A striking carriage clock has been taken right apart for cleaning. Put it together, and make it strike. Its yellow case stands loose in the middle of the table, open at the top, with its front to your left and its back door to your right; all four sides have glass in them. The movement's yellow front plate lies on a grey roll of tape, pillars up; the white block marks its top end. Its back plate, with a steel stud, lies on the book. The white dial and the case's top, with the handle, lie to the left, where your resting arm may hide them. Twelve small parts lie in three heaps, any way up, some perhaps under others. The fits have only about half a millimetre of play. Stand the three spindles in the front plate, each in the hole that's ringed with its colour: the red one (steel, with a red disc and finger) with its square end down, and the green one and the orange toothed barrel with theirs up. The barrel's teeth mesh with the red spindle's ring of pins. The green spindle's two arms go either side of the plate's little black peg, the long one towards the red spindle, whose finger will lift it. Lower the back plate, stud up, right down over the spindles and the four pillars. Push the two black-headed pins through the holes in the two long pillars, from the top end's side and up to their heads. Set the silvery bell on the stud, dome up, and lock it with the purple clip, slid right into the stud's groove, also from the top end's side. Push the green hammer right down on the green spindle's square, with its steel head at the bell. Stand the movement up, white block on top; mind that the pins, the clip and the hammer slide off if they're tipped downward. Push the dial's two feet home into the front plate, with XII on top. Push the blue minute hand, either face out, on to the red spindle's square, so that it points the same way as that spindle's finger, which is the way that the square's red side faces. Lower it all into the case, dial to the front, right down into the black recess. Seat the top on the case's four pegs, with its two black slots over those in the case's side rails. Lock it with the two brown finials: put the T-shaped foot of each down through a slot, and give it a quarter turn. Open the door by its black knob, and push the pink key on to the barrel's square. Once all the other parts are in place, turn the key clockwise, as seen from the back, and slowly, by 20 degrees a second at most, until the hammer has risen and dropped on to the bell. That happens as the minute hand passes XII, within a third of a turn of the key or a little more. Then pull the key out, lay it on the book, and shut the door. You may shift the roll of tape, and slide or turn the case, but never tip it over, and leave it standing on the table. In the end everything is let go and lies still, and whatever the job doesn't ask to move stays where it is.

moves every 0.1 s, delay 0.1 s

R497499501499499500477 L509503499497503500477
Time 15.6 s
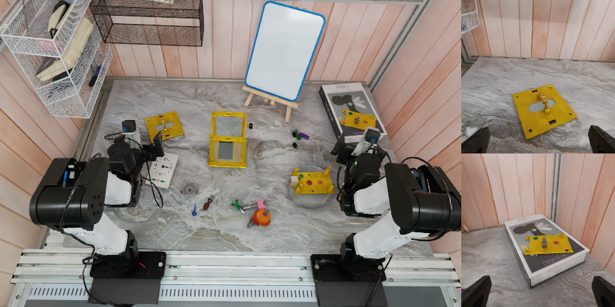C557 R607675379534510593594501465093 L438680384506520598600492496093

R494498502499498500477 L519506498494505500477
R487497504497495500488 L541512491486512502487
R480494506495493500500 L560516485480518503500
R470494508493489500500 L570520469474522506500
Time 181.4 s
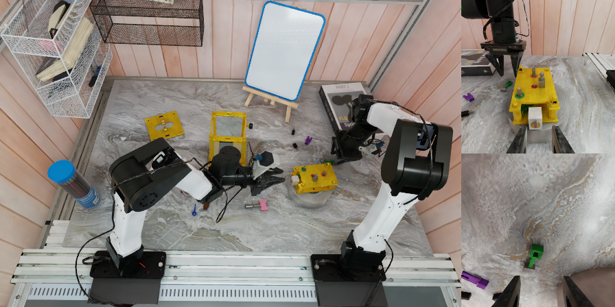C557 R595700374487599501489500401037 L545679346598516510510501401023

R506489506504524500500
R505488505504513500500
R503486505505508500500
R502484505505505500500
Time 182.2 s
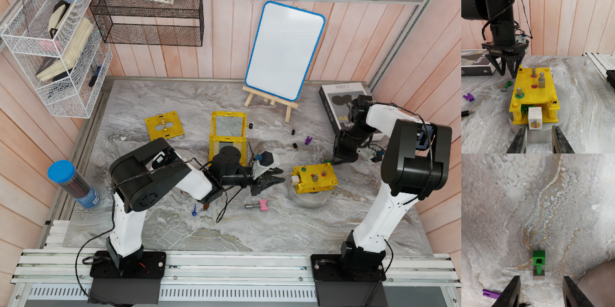C557 R596701375489599503471500404037 L545679346598516510510501401023

R501486503504502501500
R500491502
R499496501
hold
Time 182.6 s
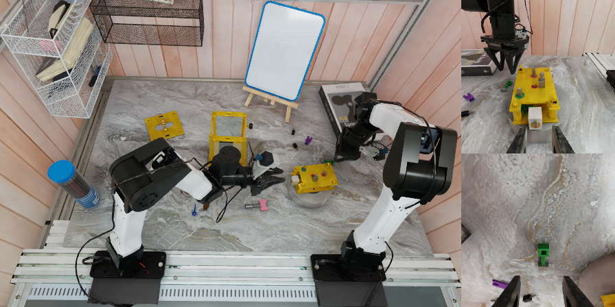C557 R597697375489599507469503405037 L545679346598516510510501401023

hold
hold
hold
hold
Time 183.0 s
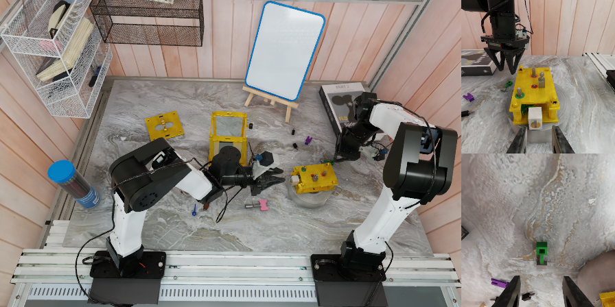C557 R596697375488599507469503405037 L545679346598516510510501401023

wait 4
R500504500
R500507499
R499515499
R497524498499499499500
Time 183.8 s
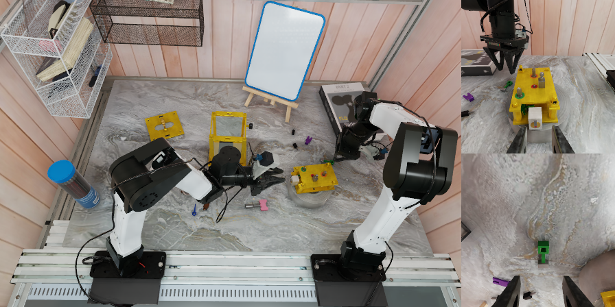C557 R596697376488599508469504405037 L545679346598516510510501401023

R496530496
R496534495
R498530497
R497526498
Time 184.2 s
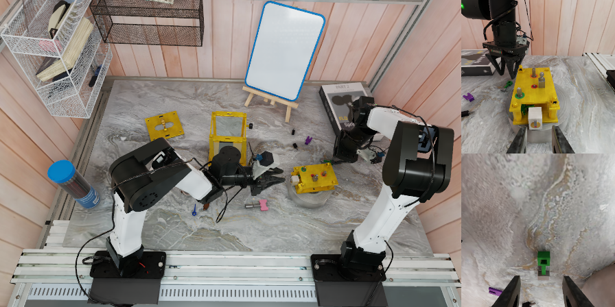C557 R596703375488599508469504405037 L545679346598516510510501401023

R497520498
R497517497
R497515495
R497514494
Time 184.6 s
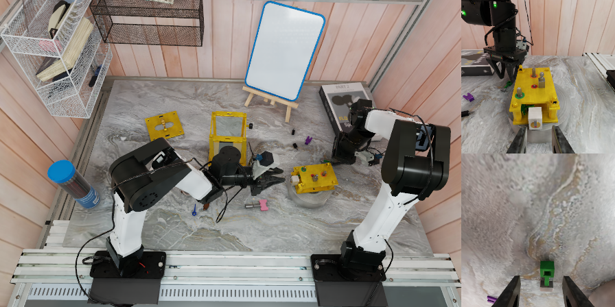C557 R597705377488599509469505405037 L545679346598516510510501401023

R497514493497499500500
R496513493497499500500
R496513492497499500478
R497511493497499500478
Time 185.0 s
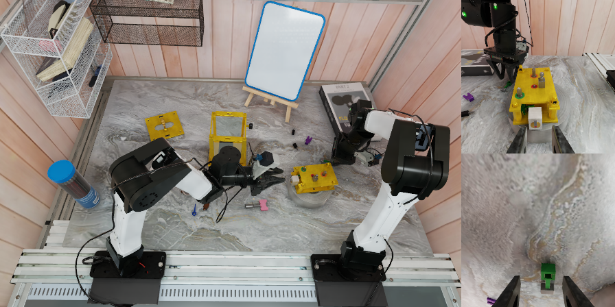C557 R596706376488599509469505405032 L545679346598516510510501401023

R498506497498499500488
hold
hold
hold
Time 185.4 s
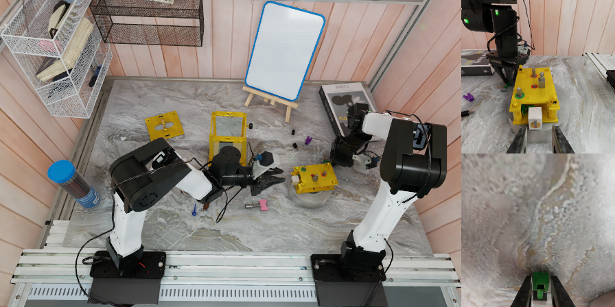C557 R596709375488599507469503405016 L545679346598516510510501401023

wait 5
R500500501500500499485
R500500501500500499485
R501500501500500499488
R501500500500500500488
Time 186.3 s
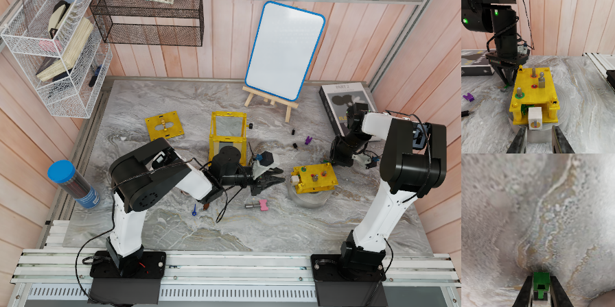C557 R595709375488599507470503405013 L545679346598516510510501401023

R501500500500500500488
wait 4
R501497500
R501494500
R501485499
R501476499
R494461497500495500490
R488448495501489500490
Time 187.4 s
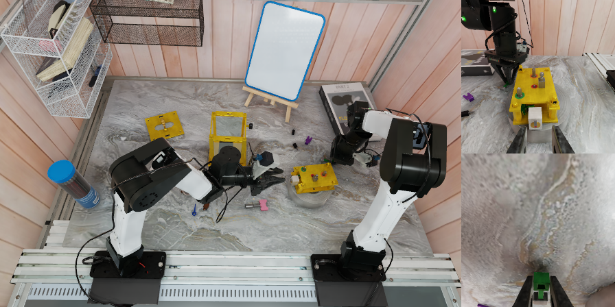C557 R595707375488599505470501405013 L545679346598516510510501401023

R472433488502474499490
R459424481501460499490
R447427468500446499490
R443434458497437499490
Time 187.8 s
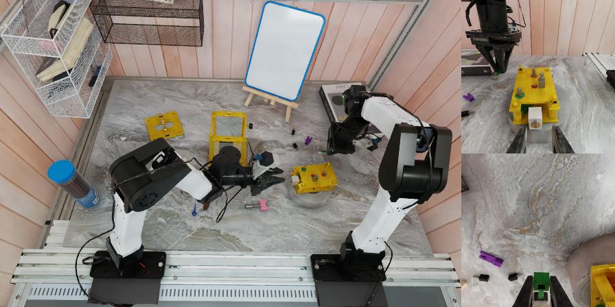C557 R586689376489599505496504400013 L545679346598516510510501401023

R446455445495430499490
R450469440495427500490
R467491447496439501490
R482505459498453501490
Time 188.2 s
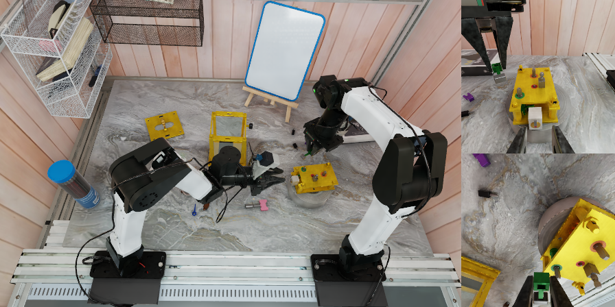C557 R566677364490599494560501420013 L545679346598516510510501401023

R497510474499472501490
R503506488501485501490
R502498498504492502490
R501495500504496503490
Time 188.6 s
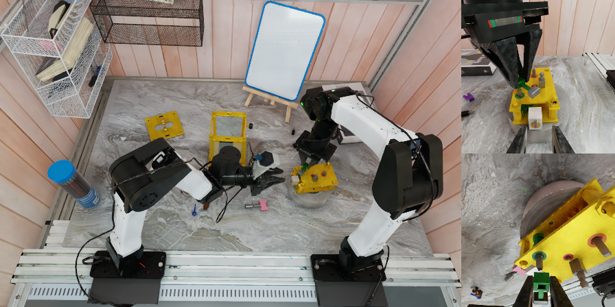C557 R564681356493599487581498441013 L545679346598516510510501401023

R501495498503498502490
R500494497502498502490
R500494496502499502490
R501494497502499502490
